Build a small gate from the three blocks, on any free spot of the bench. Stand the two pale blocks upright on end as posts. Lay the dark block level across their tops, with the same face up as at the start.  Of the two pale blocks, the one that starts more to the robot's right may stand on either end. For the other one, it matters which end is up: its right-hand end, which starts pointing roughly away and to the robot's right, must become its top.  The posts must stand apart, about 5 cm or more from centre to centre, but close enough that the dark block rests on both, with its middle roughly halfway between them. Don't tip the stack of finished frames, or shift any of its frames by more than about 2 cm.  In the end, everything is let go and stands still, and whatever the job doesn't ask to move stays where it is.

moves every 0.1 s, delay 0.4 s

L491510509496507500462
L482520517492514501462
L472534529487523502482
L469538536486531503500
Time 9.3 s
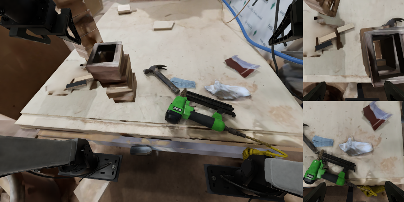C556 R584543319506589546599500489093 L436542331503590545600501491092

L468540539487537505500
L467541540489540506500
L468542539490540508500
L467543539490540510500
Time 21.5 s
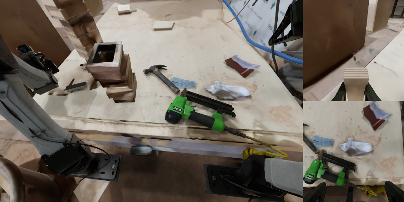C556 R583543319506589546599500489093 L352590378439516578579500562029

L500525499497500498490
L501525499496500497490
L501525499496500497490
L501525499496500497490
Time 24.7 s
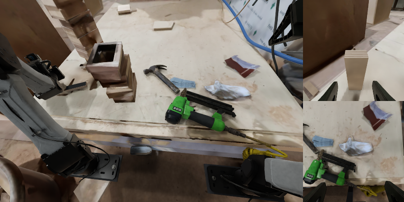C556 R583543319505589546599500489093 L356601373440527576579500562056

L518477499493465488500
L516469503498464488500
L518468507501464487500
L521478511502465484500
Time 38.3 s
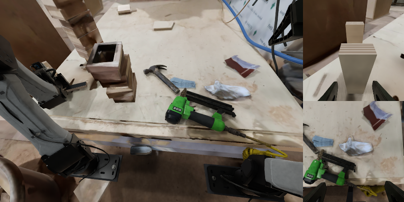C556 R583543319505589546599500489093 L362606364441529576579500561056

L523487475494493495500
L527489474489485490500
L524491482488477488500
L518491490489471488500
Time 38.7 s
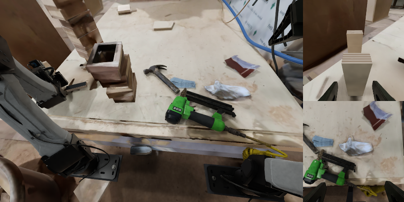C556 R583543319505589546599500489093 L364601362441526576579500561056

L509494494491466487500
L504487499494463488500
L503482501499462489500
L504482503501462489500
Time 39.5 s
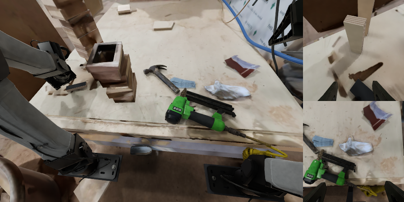C556 R583543319505589546599500489093 L380598353433569528545508589056

L515509511508463484500
L518512512509464482500
L519514511509468483500
L518516510508472484500
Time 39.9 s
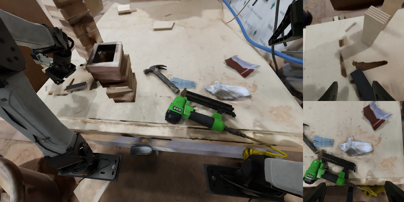C556 R583543319505589546599500489093 L383597352440580503517509598056

L515515508506478488500
L511515506504483490500
L506513503501489494500
L503512501499493496500
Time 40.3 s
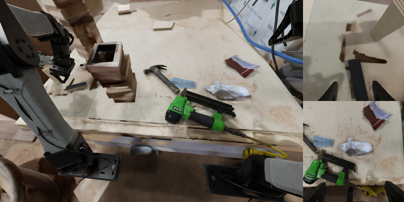C556 R583543319505589546599500489093 L388598355458590490483503599056

L500511500498495498500
L499511499497496499500
L498511499497497499500
L498511499497498499500
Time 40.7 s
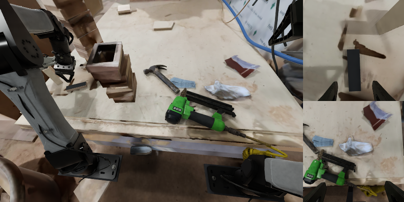C556 R583543319505589546599500489093 L391599356466593491472499596056

L498509498497498499500
L499504499
hold
hold
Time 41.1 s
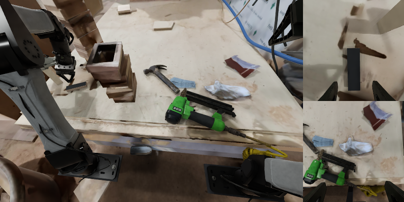C556 R583543319505589546599500489093 L391600356467594489470500595056

hold
hold
hold
L500507500
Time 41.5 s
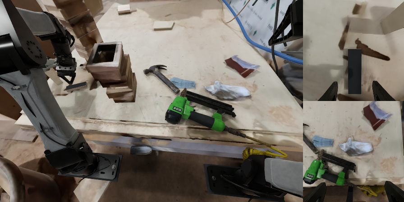C556 R583543319505589546599500489093 L391601356467594488469502595056

L500514500
L500523500
L501531497
L503533493497501499500
L503531492497501499500
L503523493
L502518494
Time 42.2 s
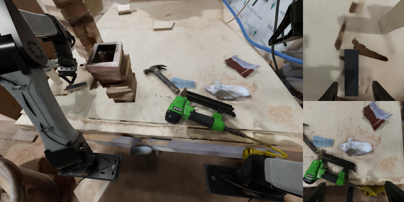C556 R583543319505589546599500489093 L391604358467594489469500595056

L503513494
L502510494
L502508494
L502508494
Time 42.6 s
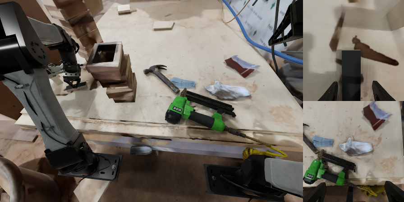C556 R583543319505589546599500489093 L391612358467594489469500595056

L502508494
L502508494
L502506495
L501503497
L501501499
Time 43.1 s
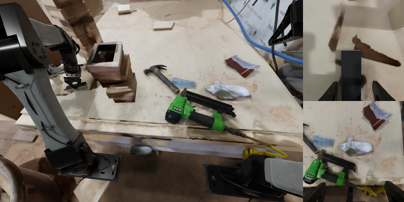C556 R583543319505589546599500489093 L391612357467594489469500595056

hold
hold
hold
L500500500500500500462
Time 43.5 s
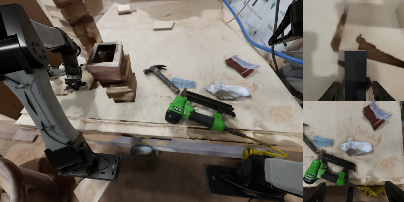C556 R583543319505589546599500489093 L391614356468594487469502595056

L500500500500500500462
L500500500500500500482
L500500500500500500490
L500500500500500500490
L500500500500500500490
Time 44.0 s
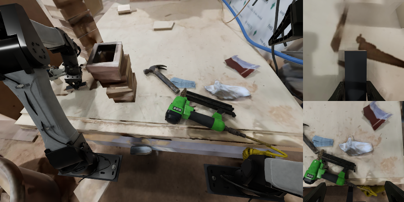C556 R583543319505589546599500489093 L391614356468594487469502595033

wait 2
L499485498500507500490
L498470497500514501490
L496450495500524501490
L492429496502530501490
L487423499504534501490
L484428501503537501490
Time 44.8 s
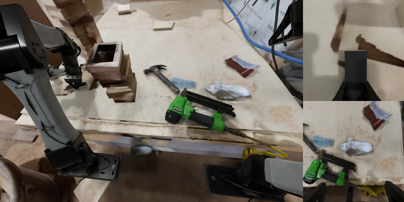C556 R583543319505589546599500489093 L391614355468594487472504596029

L481442506502539501490
L478449510502540501490
L473454515503540501490
L470456517503541502490
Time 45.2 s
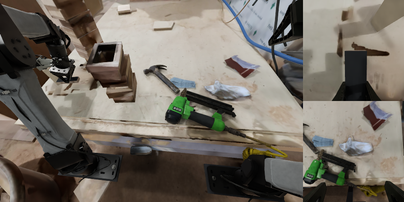C556 R583543319505589546599500489093 L389598354466594497499503600029

L467463521504541502490
L465475523502542501490
L468489523501538500490
L473497521500535499490
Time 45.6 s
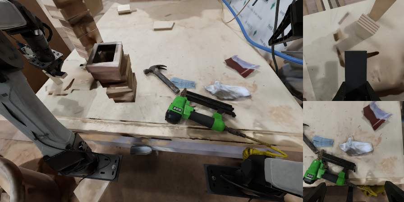C556 R583543319505589546599500489093 L380588355468594508534504594029

L483496518501527499490
L488491517503521500490
L495488513504514501490
L499487509504509501490
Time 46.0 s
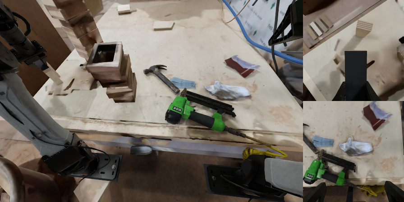C556 R583543319505589546599500489093 L366583360474594520567503574029

L500488506503505501490
L499488506503502501490
L499488506503501501490
L499489505503501500490
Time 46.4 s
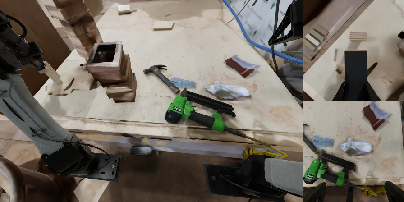C556 R583543319505589546599500489093 L363584363478595524578503562029

L500492504
L500496502
hold
hold
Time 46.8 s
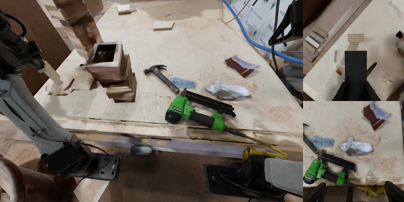C556 R583543319505589546599500489093 L363582364478594525579503561029

hold
hold
hold
hold
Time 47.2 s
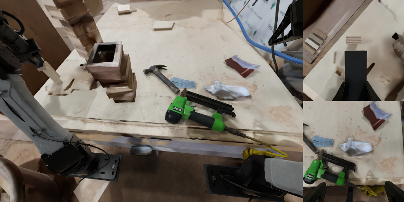C556 R583543319505589546599500489093 L363581364478594527580501560029

L495503506
L491506512
L486512517
L485517518
L489516513
L494514507
L498507503
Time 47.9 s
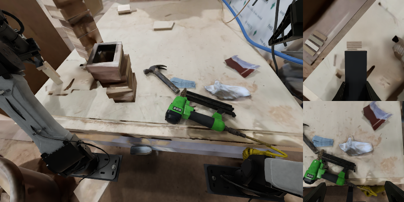C556 R583543319505589546599500489093 L360582368478594527580501560029

L498503503
L500504501
L500505500
L501505500
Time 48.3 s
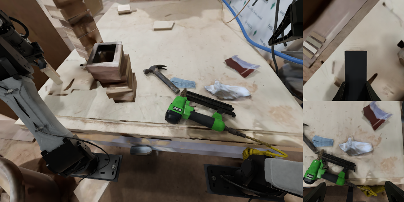C556 R583543319505589546599500489093 L357587371479594526580501560029

L501505499
L501505499
L502505498
L501505499
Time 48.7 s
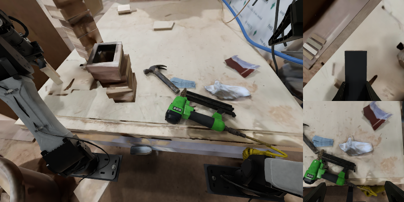C556 R583543319505589546599500489093 L357587371478594527580501560029

L502502498
L502502498
L502502498
L502502498
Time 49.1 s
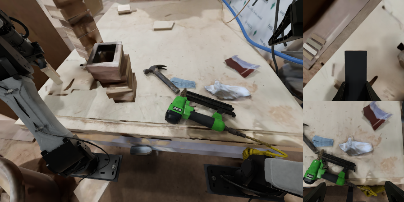C556 R583543319505589546599500489093 L357588372478594527580501560029

L501502499
L501502499
L501502499
L501502499
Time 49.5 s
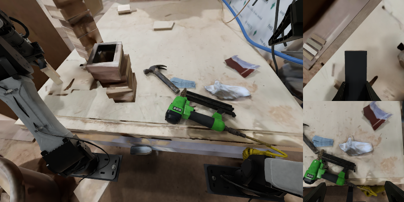C556 R583543319505589546599500489093 L357588371478594527580501560029

L501502499
L501502499
L501502499
L501502499
L501502499
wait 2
L501502500500500500540
L500502500500500500540
L499496502501500501525
L497491505503500502500
L497490505503500502500
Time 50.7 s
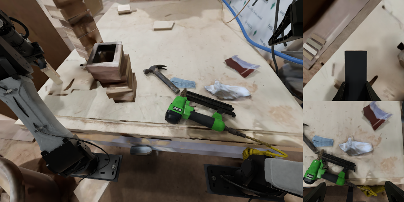C556 R583543319505589546599500489093 L357588371478594527580501560037

L497491505503500502500
L497491505503500502500
L497492504
L498494503
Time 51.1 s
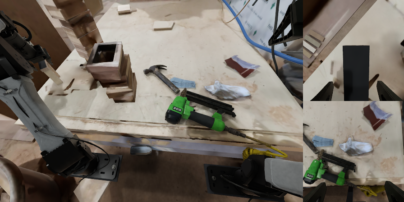C556 R583543319505589546599500489093 L358591370480595525580501560070

L499496502
L501488499
L503477496501500501500
L509462488503500503500
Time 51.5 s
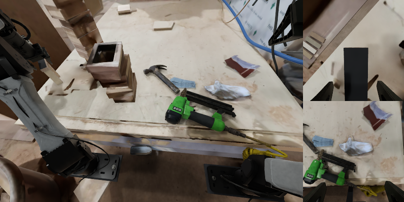C556 R583543319505589546599500489093 L357589371479594526580501560070

L515452480505500504500
L522447470507500506500
L524446467510500508500
L522462470507500505500
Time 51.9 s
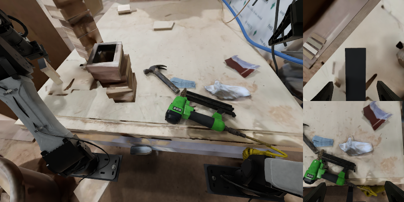C556 R583543319505589546599500489093 L358586371478594527580501560070

L517479476503500503500
L510497486
L506506491
L504505493
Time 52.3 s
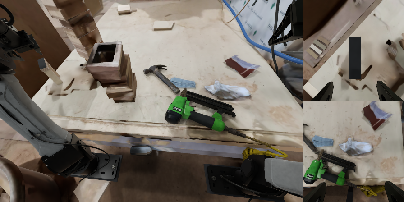C556 R583543319505589546599500489093 L363570363472589536580501560070

L504501494
L504501494
L503501494
L502499496
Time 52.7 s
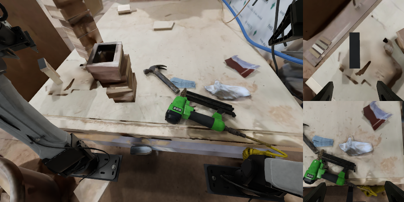C556 R583543319505589546599500489093 L366566360470588538580501560070

L501497497
L501497498
hold
hold
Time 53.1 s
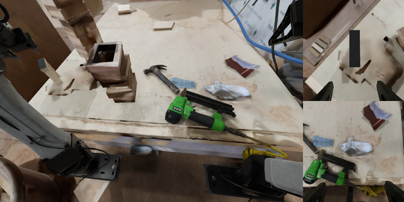C556 R583543319505589546599500489093 L366567359471588537580501560070

hold
hold
hold
hold
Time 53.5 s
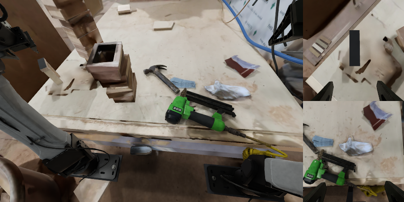C556 R583543319505589546599500489093 L367566358470588537580501560070

hold
hold
hold
hold
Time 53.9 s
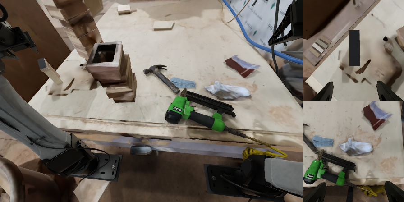C556 R583543319505589546599500489093 L367566358470588537580501560070

hold
hold
hold
hold
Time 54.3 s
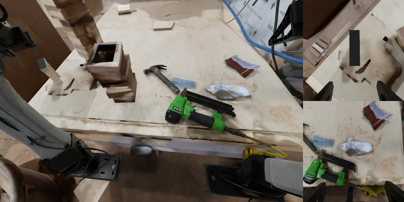C556 R583543319505589546599500489093 L367566358470588537580501560070

done
